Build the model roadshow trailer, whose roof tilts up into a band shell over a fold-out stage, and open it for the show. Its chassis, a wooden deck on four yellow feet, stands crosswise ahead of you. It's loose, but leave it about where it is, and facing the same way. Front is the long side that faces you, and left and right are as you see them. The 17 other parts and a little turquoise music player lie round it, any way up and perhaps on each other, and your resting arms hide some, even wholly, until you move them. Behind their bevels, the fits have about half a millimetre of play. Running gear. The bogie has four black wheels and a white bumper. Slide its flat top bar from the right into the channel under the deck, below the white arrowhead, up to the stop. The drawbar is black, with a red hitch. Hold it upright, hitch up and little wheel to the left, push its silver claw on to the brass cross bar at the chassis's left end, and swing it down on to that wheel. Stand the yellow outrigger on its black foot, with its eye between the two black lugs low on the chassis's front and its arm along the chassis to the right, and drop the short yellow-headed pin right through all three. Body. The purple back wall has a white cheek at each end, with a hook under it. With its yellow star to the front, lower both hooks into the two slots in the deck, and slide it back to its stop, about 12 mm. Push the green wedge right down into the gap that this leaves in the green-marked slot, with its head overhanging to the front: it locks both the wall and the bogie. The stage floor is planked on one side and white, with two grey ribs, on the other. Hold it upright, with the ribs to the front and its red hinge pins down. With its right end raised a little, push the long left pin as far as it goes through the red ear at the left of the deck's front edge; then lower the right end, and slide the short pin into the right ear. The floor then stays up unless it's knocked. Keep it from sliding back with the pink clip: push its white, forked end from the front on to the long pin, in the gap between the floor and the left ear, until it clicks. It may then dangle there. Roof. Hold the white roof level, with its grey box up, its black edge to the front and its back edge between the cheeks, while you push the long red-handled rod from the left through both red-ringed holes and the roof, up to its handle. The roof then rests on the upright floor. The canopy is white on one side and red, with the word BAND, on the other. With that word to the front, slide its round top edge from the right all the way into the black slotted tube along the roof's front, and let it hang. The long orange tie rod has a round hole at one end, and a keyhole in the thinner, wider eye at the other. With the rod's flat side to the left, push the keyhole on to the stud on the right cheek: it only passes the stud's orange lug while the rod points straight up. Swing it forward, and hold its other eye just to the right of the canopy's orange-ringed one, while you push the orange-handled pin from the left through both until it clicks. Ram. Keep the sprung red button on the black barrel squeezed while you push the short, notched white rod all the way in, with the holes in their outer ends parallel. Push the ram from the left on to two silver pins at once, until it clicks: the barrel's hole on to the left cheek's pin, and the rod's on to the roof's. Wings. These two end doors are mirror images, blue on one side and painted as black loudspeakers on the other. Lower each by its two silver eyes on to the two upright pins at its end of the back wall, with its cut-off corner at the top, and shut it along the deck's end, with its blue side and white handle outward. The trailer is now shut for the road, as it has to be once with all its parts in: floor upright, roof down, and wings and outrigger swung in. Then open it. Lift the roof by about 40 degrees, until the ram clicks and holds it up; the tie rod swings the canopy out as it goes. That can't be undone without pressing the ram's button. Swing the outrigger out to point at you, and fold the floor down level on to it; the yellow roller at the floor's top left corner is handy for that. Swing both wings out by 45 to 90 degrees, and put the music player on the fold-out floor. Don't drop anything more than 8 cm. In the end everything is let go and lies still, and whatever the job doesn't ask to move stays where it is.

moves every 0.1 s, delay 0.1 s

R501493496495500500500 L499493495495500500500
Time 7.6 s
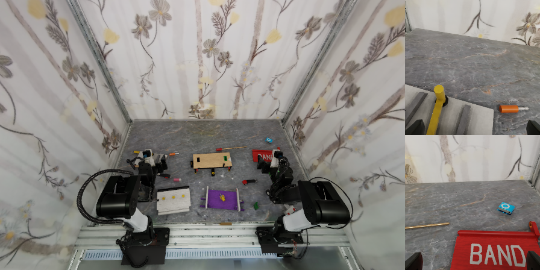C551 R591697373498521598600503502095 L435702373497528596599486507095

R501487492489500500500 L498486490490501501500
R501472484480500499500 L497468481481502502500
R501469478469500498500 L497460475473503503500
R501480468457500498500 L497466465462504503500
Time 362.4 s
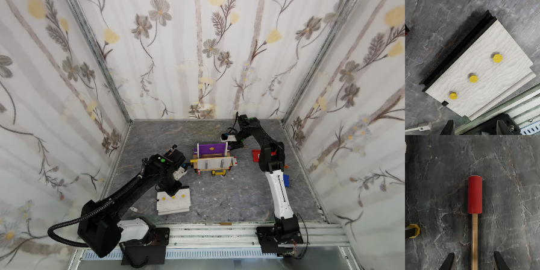C551 R542720402449586494484498599035 L464693320500600499579499439039

R493507498
R495505498
R495502500
R496499500
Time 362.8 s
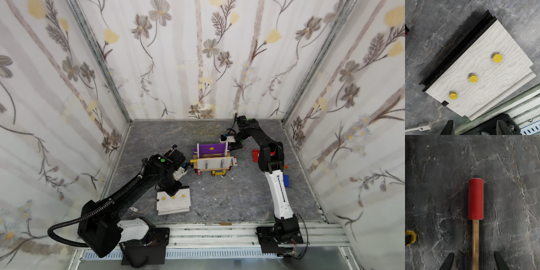C551 R541722402449586493484498599035 L464693320500600499579499439039

R496499500
R496499500
R496499499
R496499499
R496500499
R496499499
R496499499
R496499499
R496499499
R496499499
R496499499
R496499499
R496500499
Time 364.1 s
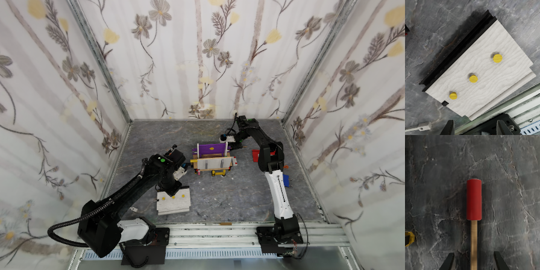C551 R541722402449586493484498599035 L464693320500600499579499439039

R497500499
hold
hold
hold
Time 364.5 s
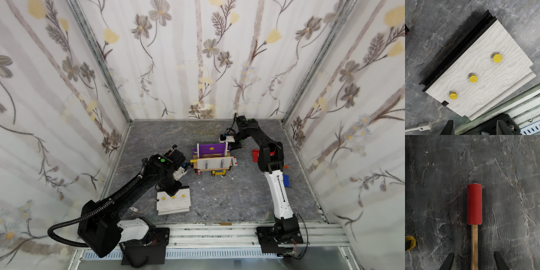C551 R540721401448585493485499599035 L464693320500600499579499439039

hold
R501500500500500500475
R500500500500500500475
R501501500500500500486
hold
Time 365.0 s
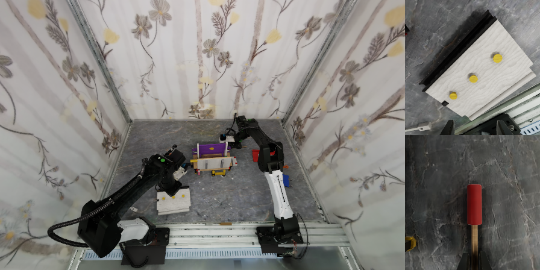C551 R540721401448585493485499599010 L464693320500600499579499439039

hold
hold
hold
R501501500500500500491
R500501500500500500491
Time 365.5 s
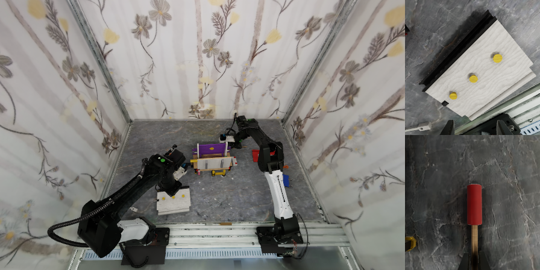C551 R540721401448585493485499599007 L464693320500600499579499439039

R501501500500500500495
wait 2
R500498500
R500495500
R500485500
R501476500
R501472500
